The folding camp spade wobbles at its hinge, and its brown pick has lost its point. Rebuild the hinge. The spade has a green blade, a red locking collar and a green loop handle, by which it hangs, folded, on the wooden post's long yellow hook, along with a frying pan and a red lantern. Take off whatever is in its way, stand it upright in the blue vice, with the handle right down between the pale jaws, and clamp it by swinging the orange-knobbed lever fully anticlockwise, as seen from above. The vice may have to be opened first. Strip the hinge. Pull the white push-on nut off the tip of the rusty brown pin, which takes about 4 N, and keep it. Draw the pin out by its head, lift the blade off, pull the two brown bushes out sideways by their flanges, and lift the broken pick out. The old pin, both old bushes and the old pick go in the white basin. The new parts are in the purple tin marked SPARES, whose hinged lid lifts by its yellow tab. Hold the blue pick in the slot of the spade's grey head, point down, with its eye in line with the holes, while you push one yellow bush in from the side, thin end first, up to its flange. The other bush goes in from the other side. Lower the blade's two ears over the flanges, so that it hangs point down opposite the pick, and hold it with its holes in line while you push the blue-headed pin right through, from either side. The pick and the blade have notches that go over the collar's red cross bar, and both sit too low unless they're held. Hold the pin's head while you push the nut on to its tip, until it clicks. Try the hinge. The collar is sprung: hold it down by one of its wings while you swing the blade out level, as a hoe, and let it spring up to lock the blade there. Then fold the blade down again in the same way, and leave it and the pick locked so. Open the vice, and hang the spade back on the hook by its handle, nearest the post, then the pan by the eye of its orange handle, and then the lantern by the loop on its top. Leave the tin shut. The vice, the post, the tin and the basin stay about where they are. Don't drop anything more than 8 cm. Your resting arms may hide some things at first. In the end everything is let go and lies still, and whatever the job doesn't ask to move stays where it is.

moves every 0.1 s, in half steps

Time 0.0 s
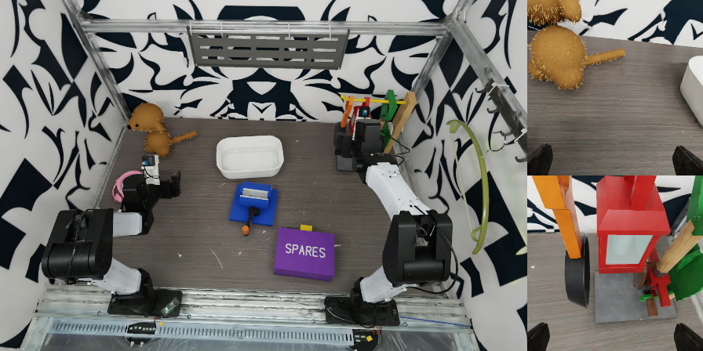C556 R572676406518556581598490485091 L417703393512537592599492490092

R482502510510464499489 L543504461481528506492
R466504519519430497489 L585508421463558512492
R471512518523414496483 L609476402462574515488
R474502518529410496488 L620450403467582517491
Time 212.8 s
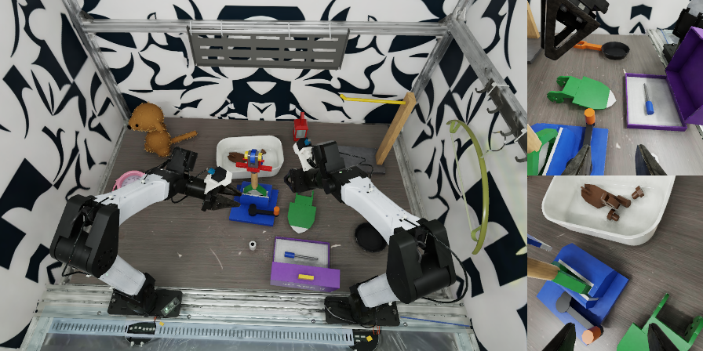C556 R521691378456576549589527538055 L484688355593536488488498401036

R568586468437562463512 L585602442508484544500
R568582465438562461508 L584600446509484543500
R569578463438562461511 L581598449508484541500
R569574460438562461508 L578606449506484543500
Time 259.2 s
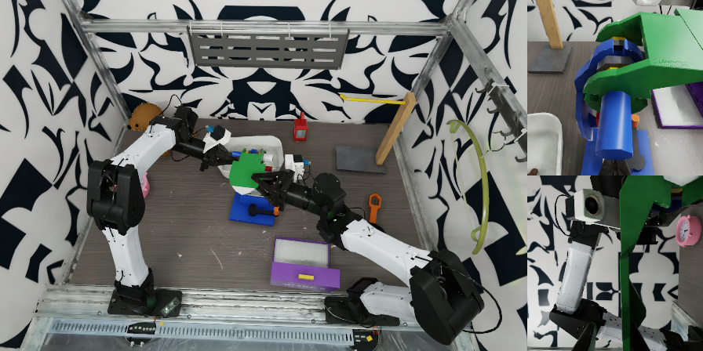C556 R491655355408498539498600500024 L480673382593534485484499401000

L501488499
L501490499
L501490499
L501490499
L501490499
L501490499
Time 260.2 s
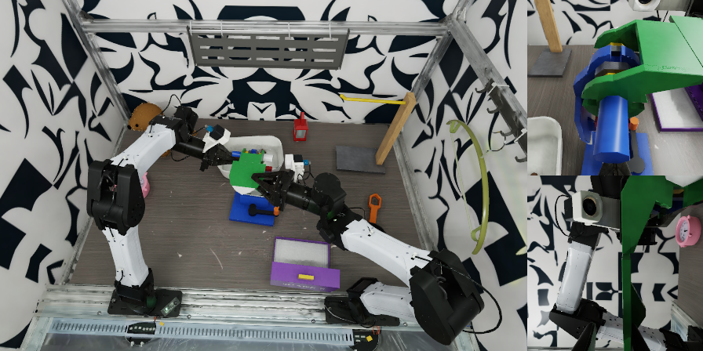C556 R491655355408498539498600500024 L481673382593533484484500401000

hold
hold
R497510494512500495500
R496516493519498491500
R496520490523498490500
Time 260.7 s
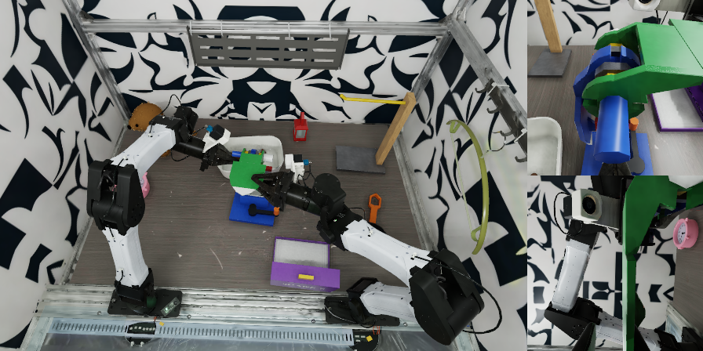C556 R491656354408499539501600505024 L481673382593533484484500401000

R495520491522498491500
R495522491519498491500
R496526493516498491500
R495528494515498489500
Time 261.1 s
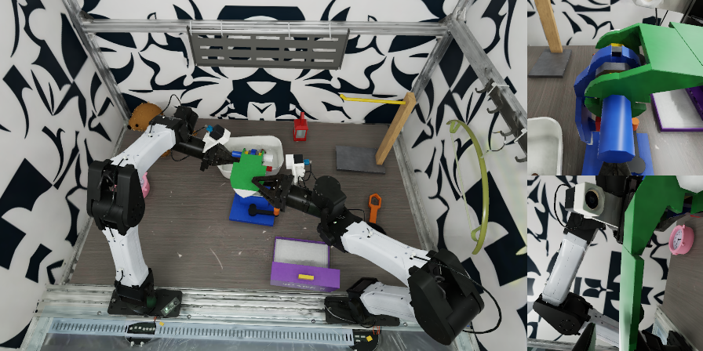C556 R492658354408498539505599515024 L481673382593533485484500401000

R495526494509498492500
R494522497506498495500
R494522497
R494522497
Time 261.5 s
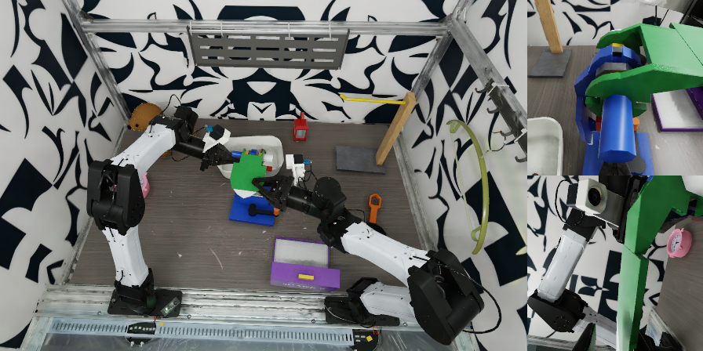C556 R492658353408498538506598520024 L481673382593532485484500401000

R493522498
R493522498
R494520497
R496514496
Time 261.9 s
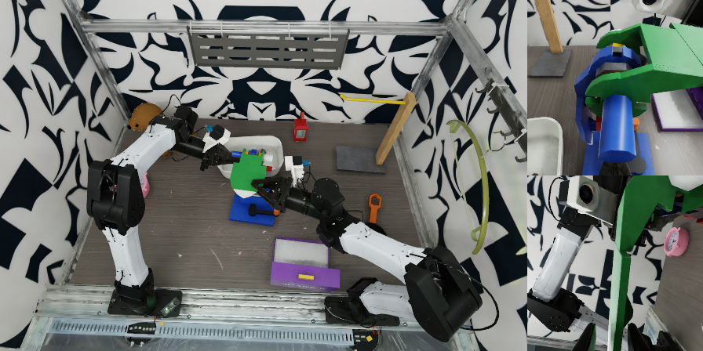C556 R491660353408499538507598519024 L481673382593532485484500401000

R497506497
hold
hold
hold
R501492504481502506500
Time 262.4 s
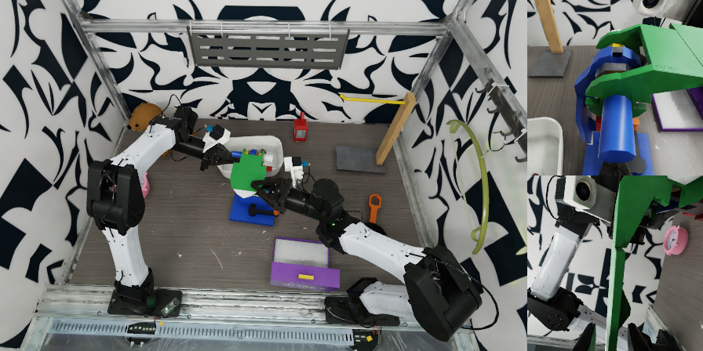C556 R491661353407500538507598519024 L481672382593532485484500401000

R504484510465504512500
R505472512464504516500
R504456513469504517500
R505456512481504515500 L501508501
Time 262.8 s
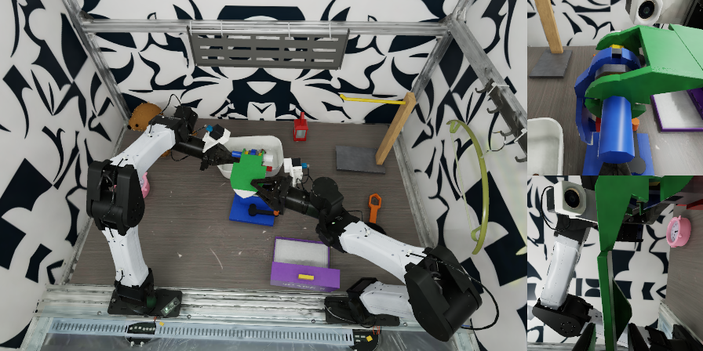C556 R491660353407500538503600505024 L481672382593532485484501401000

R505462509488504511500 L501516501
R505472506493504507500 L503524500
R506476503496502504500 L501530499
R507474505 L501522499
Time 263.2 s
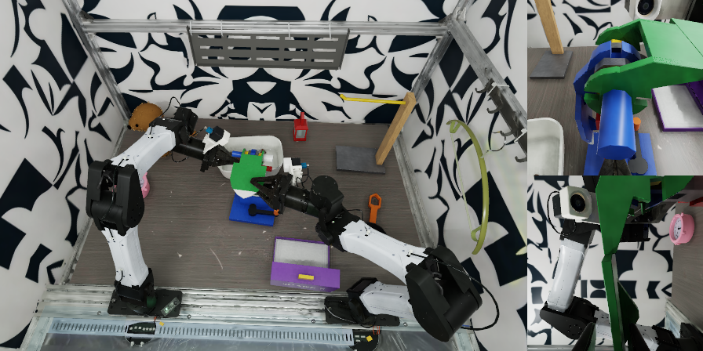C556 R491659354407500538500600500024 L481673382594532485484502401000

R507472505 L501520499
R504476504 L501520499
R504484504 L501520499496500504500
R503490503 L501520499496500504500
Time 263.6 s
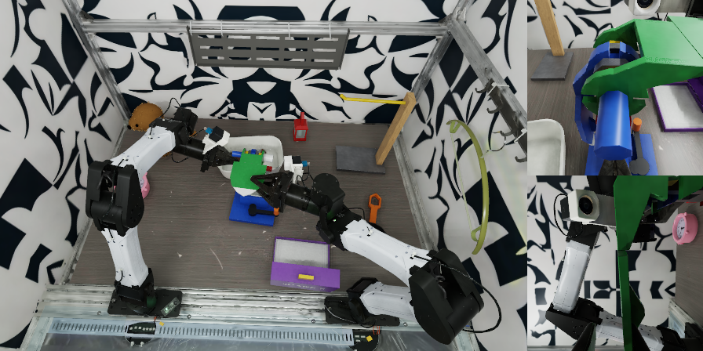C556 R491657354407500538499600499024 L481673382594531485484503401000

R503492503 L501520499494500505500
R501492501 L501520499494500505500
R501494501 L501518499496500504500
R500496500 L500518500496500504500
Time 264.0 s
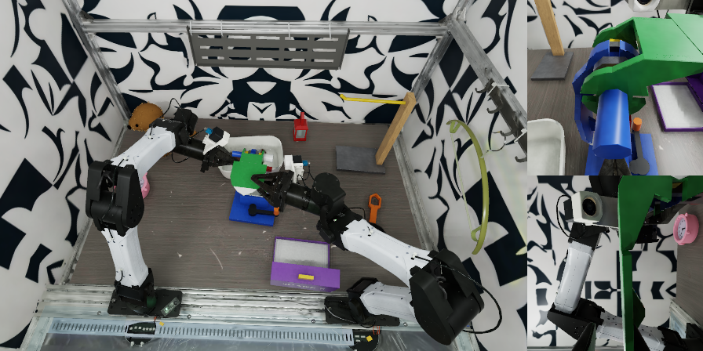C556 R491656354408499538499600499024 L481674382594531485484503401000

L499516501496498504500
L499514501496498504500
L499514501496498504500
L499510501
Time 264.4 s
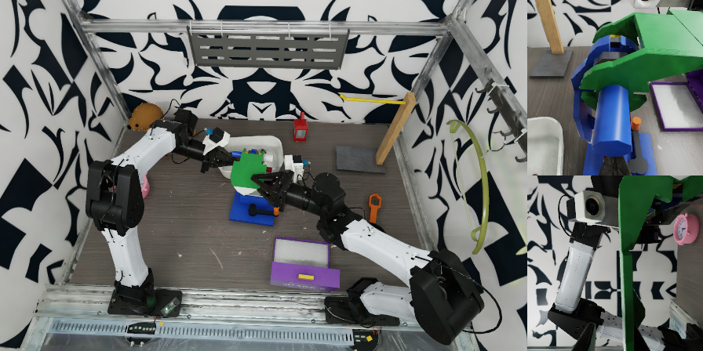C556 R491656354408499538499600499024 L481674382594531485484502401000

L499510501
L499510501
L500508500
L501506501
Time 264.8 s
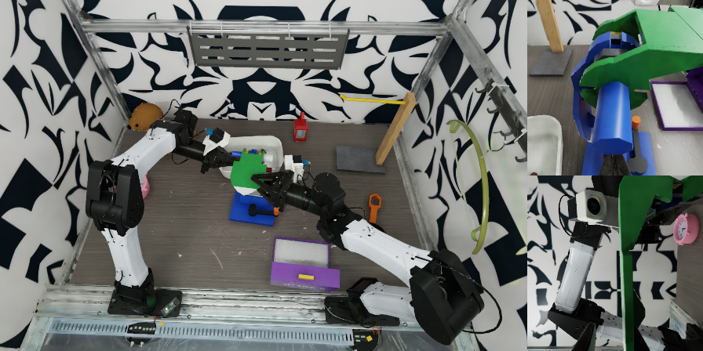C556 R491656354408499538499600499024 L481675382594532485484501401000

L501504501
L500504503
hold
hold
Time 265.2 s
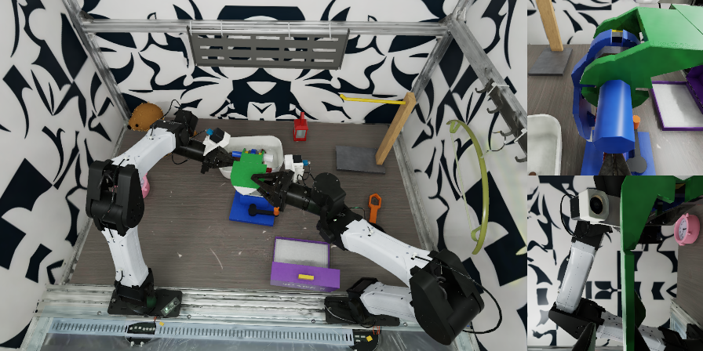C556 R491656354408499538499600500024 L481675382594532485484500401000

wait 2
R497516494533500489500
R495530488565498477500
R498554489578498467500
R497574494577498463500
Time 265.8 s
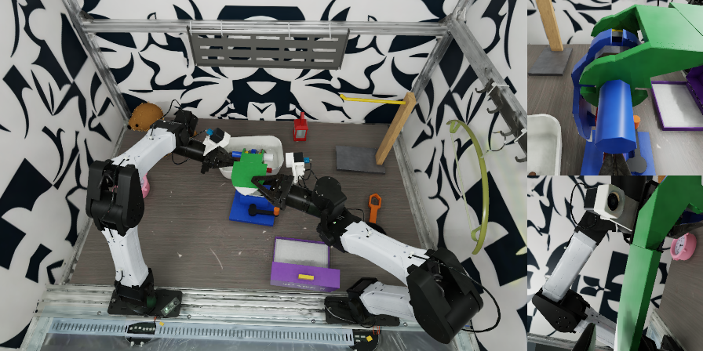C556 R491656354408496538505597523024 L481675382594532485484500401000

R496584498576496462500
R496586501576494462500
R498584507576494462500
R502580511576494464500
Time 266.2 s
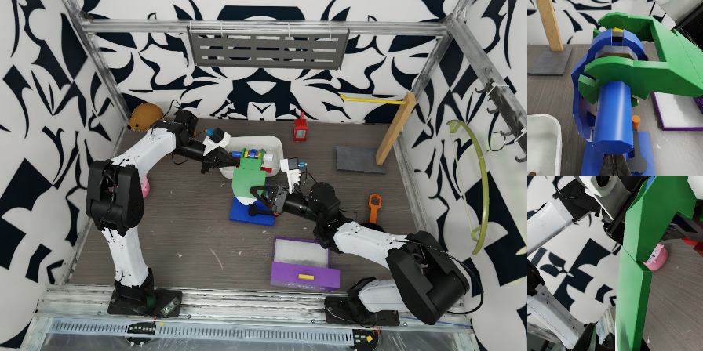C556 R491669355407500536523578558024 L481675382594532485484500401000

R505576517576492464500
R505574517574490466500
R506570522574488466500
R506568522576486464500
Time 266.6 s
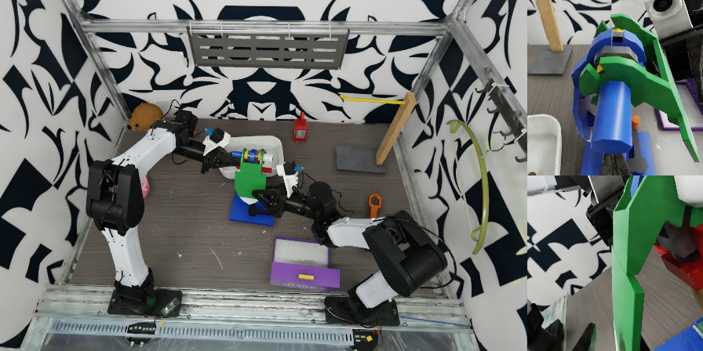C556 R492679361407503535533548581024 L481675382594532485484500401000

R504562523573486464500
R501556526573484464500
R501552528571484466500
R504550531571484466500
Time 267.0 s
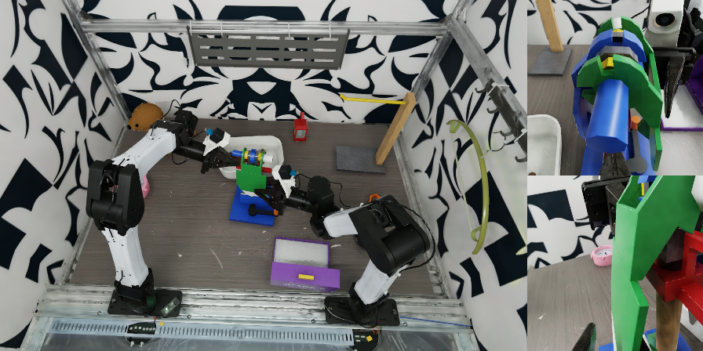C556 R493685368406506534534510593024 L481675382594531485484500401000

R504550534560486468500
R505548536550488471500
R503546521529488479500 L499492499
R503546503509490483500 L499486499
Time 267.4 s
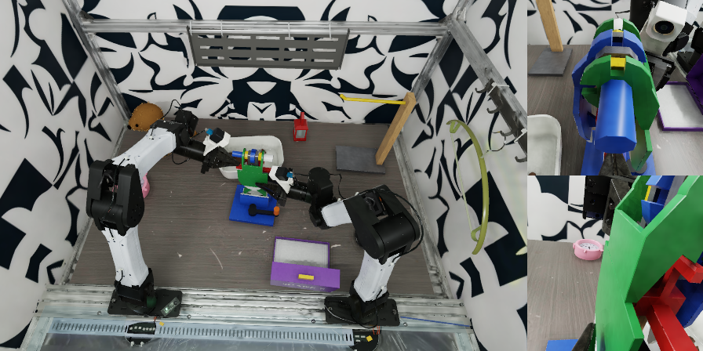C556 R494686374406505533531478593024 L481675382594532485484500401000

R503548492495492488500 L497478500
R503544492489496491500 L497470500
R502544493485496492500 L497472497
R502544493483496493500 L499478493
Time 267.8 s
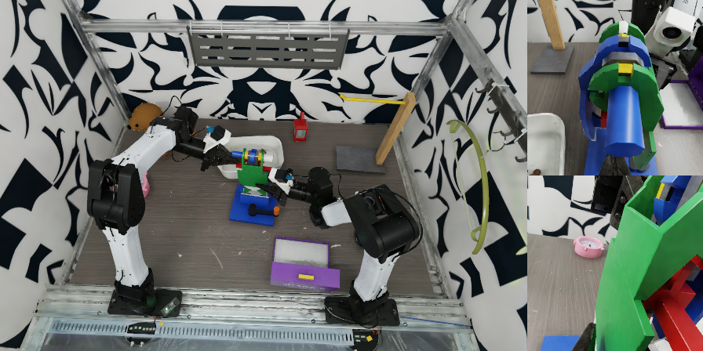C556 R494687374405506531529474592024 L480674383593534486485500401000

R503542494483498493500 L500482492
R503532494488498495500 L500482492
R502518496492500497500 L500480492
R502510496 L500480492
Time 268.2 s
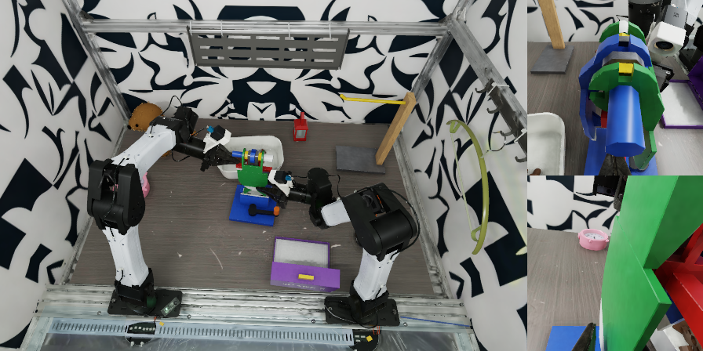C556 R494691374405510530527479594024 L480674383593534486485500401000

R500506497 L500482492
R500504497 L500484492
L500484492
L500484492
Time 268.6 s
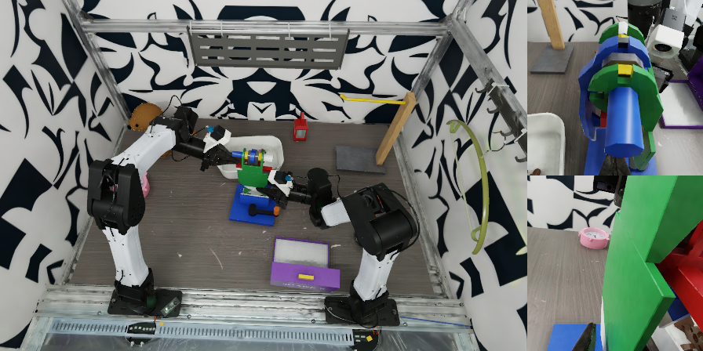C556 R494691373405511530527480594024 L480674383593534486485500401000

L500484492
L500486494
L500486494
L502486496
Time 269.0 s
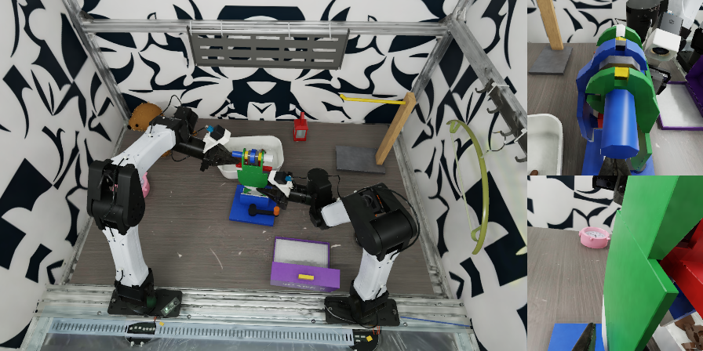C556 R494692373405511530527480594024 L480673382593533485485499401000

L500488497
L500492500
L501490501
L501490501
L501492501
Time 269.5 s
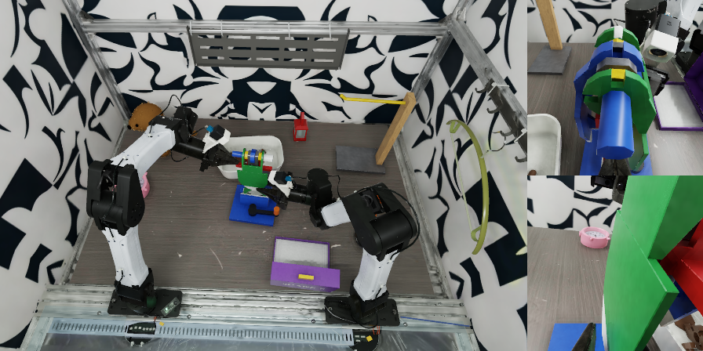C556 R494692373405511530527480594024 L480673382593533485485499401000

L501492501
L501494501
L501496501
hold
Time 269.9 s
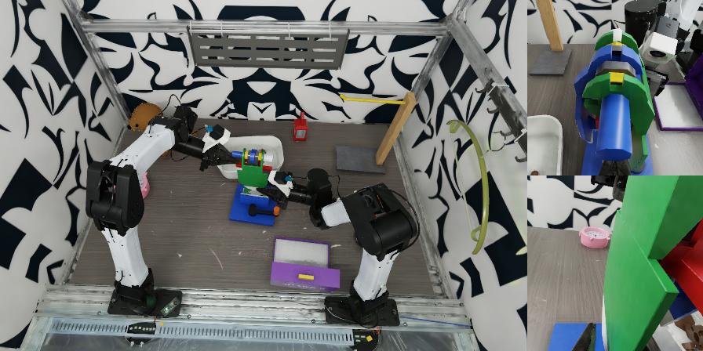C556 R494692373405511530527480594024 L480673382593533485485500401000

hold
hold
hold
hold
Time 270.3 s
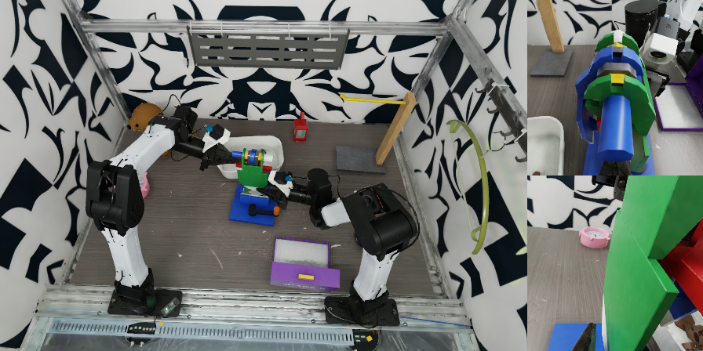C556 R494692373405511530527480594024 L480672382593533485484501401000

R509496495493498504500 L470500503
R518494490485496508500 L439502504500502500500
R543504485483496505500 L436512512501492504514
R566508481484496501500 L445532517498482507506
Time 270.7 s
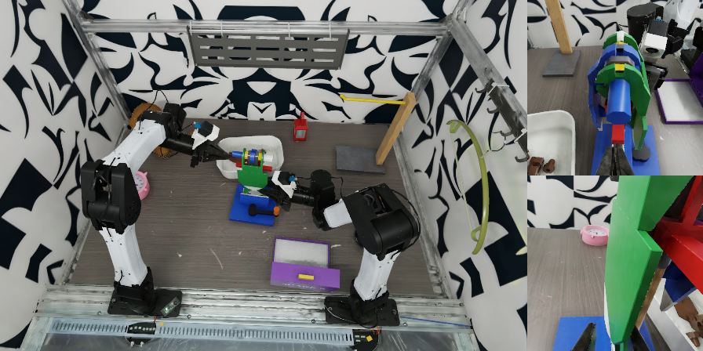C556 R498694373405512530528486595024 L473671384594533490488504401006

R566494475483496493500 L483550496492474510500
R555476469482496486500 L508540485497470511500
R529452463484492482500 L519528483501462513507
R515450463481492476500 L525526489503456516507
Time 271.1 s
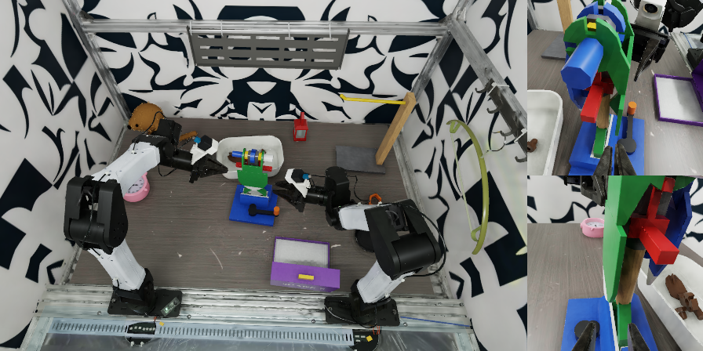C556 R507689370407519531529489595024 L473677375593536499499498400007

R508448464479492473500 L528544489498442518508
R509448462477494472500 L529556490495430518505
R516454446476496468500 L537564491495422518509
R519460432475496463500 L541560501496418517506
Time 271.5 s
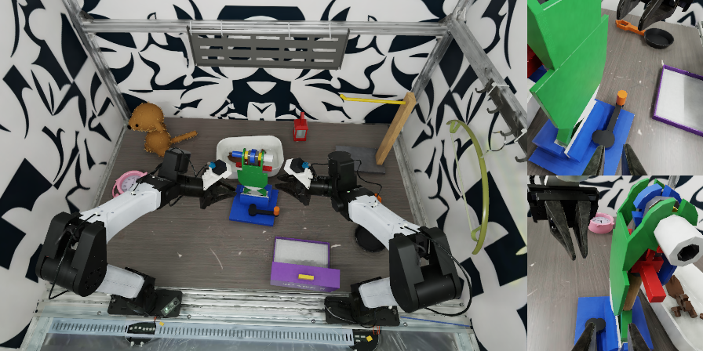C556 R508678367409529529527489596024 L478686364588545514519494402016

R525472399475496460494 L549556518498416515508
R531480373475496458494 L548556529499416514505
R541500348474500456493 L553558541499414517509
R547510337475502458500 L557564548499414517506
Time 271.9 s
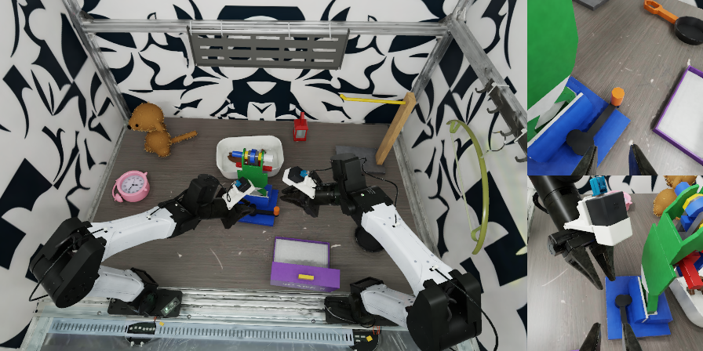C556 R511671349416548525523491597016 L491698357574557536547494412028

R551520336475504458494 L579578540497424521510
R555526340475508458495 L600574531499436520507
R555532349475512458495 L573534536507452510500
R557532354475518458500 L530506543510462502500
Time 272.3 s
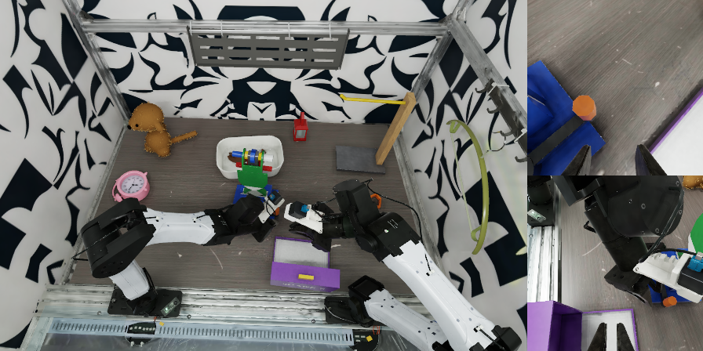C556 R516671324425563521519491598007 L507711354559568544563497422036

R553528377479520462500 L490492546511468498500
R551522398485524468500 L489492542511476498500
R542524422487522471500 L492492536510480499500
R535528431489520475500 L495494534510484499500
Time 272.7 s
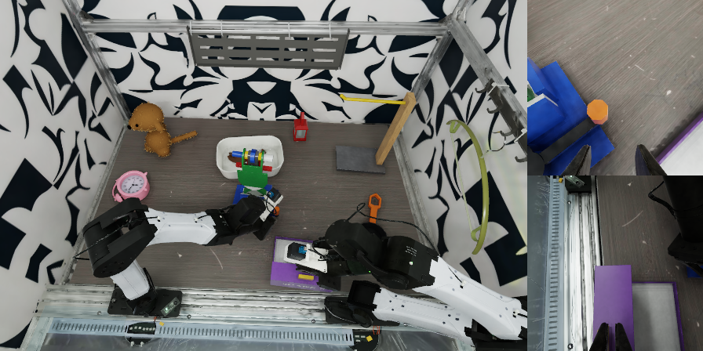C556 R519675302436575512512494599007 L506710357555567550568498427036

R527548446489516475500 L496496528508486500500
R519568453487510474500 L497498521506492500500
R521612476486510464493 L499502511504496502500
R523642487485508454493 L500502506
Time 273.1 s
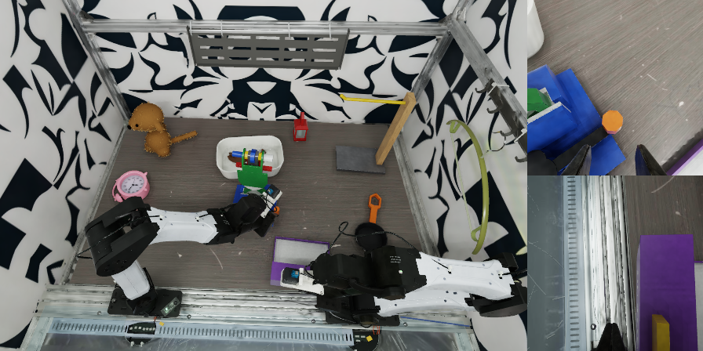C556 R522689293449586506510498600000 L506709360553565555572500430036

R516600497490506468500
R504542496494504487500
R492494497496502504500
R492488497495502507500
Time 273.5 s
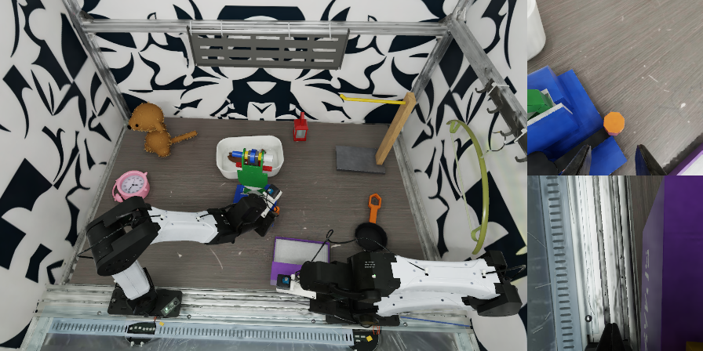C556 R524699294460592506511498599000 L506709360553565555572501431036

R497490497497502506500 L502502496
R499490496496502504500 L502502496
R500492497 L502502496
R500494497
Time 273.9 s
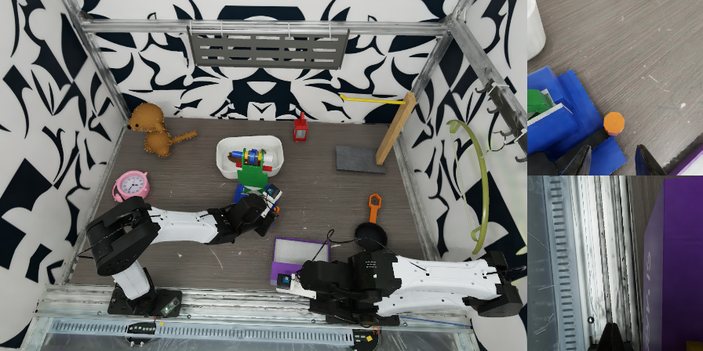C556 R523699293459591505512500599000 L506709360553565555572501431036

R501494499
R500494500
R500494500
hold
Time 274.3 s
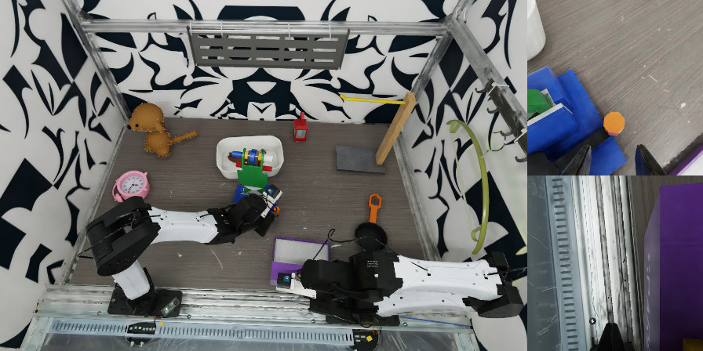C556 R523698293458591505512501599000 L506710360553565555572501431036

hold
R503502500
R503502500
hold
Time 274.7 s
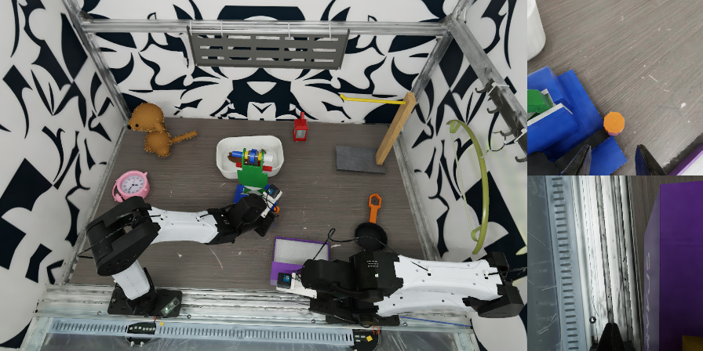C556 R523698293458591505512501599000 L506710360553565555572501431036

hold
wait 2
L515514516499502499500
L531526531500504497500
L535532536
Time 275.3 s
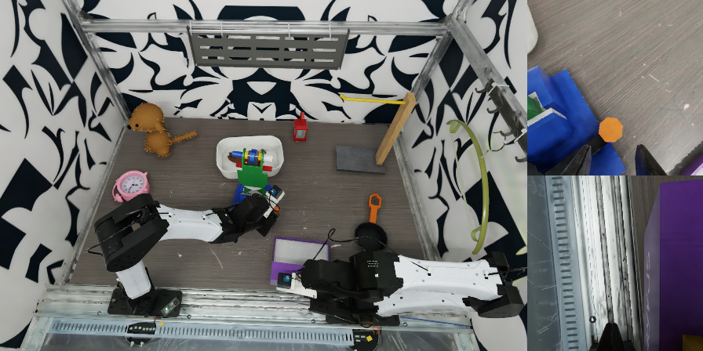C556 R523698293458591505512501599000 L508714362552566554571501430036

L528522534502500496500
L519504524
L513494518503498494500
L508490515
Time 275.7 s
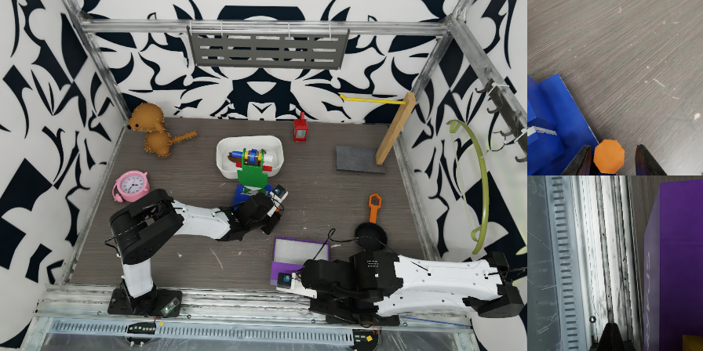C556 R523698293458591505512501599000 L511717364553566554571501429036

L505492512
L502492511
L501492510
L500494508
L500494508
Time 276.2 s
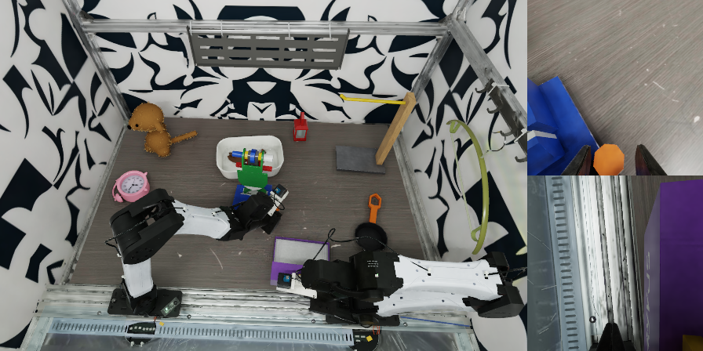C556 R523698293458591505512501599000 L511717365553565554571500430036

L500494508
L500496506
L501496501
L500500500
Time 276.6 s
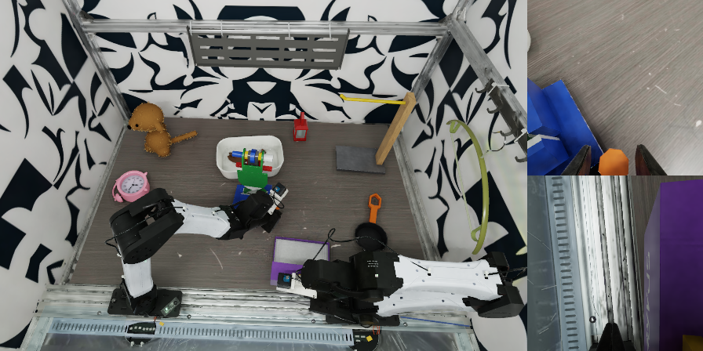C556 R523698293458591505512501599000 L511716366553565555571500430036

hold
hold
L500500500500500500464
L500500500500500500464
L500500500500500500483
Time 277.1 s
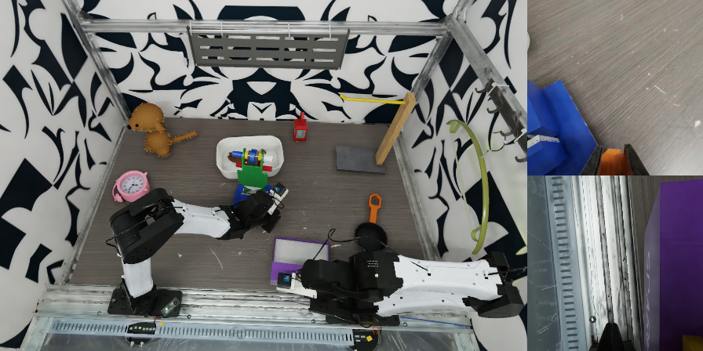C556 R523698293459591505512501599000 L511716366553565554571500430018

L501500499500500500483
L500500500500500500483
L495500480
L491498463500498500490
L480498448
L470500433
L458500430
